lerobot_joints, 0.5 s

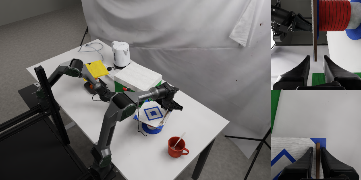R joints -21 111 -87 11 52 -31, 457 -303 135, 34 13 -93, 35 -94 0, 16. L joints -42 137 -70 14 -62 83, 394 -135 110, 57 -82 -1, 0 1 -100, 26. Camera -230 -798 1037, 49 55 -68, 75 -67 0
{"right_j1.pos": -21.4, "right_j2.pos": 111.3, "right_j3.pos": -87.2, "right_j4.pos": 11.0, "right_j5.pos": 52.1, "right_j6.pos": -30.7, "right_grip.pos": 16, "left_j1.pos": -41.7, "left_j2.pos": 136.8, "left_j3.pos": -70.1, "left_j4.pos": 13.7, "left_j5.pos": -61.6, "left_j6.pos": 82.9, "left_grip.pos": 26}

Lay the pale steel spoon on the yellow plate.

{"right_j1.pos": -30.9, "right_j2.pos": 102.9, "right_j3.pos": -80.1, "right_j4.pos": 16.1, "right_j5.pos": 49.6, "right_j6.pos": -34.9, "right_grip.pos": 23, "left_j1.pos": -41.7, "left_j2.pos": 136.8, "left_j3.pos": -70.1, "left_j4.pos": 13.7, "left_j5.pos": -61.6, "left_j6.pos": 82.9, "left_grip.pos": 26}
